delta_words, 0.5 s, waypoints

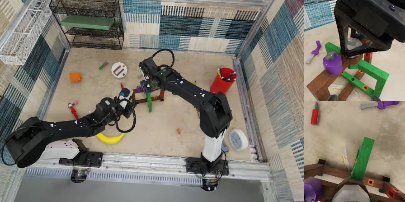R -2 790 533, -22 87 43, 89 0 46, 36. L -70 790 455, 66 28 69, 72 -1 -69, 34. Camera 946, 2 87 49, 100 -2 0

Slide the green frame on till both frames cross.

R down 2 near 1 cw 16 close 36 L right 0 tipaway 0 open 1
